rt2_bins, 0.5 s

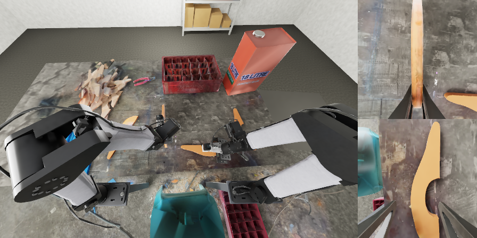R 179 -189 39, 0 42 -91, 100 -2 -1, 81. L 265 78 65, 41 -3 -91, 10 -99 8, 14. Camera 50 9 683, 46 -2 -89, -1 -100 2

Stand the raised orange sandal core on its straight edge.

0 128 128 128 128 128 128 29 128 128 128 129 128 128 255
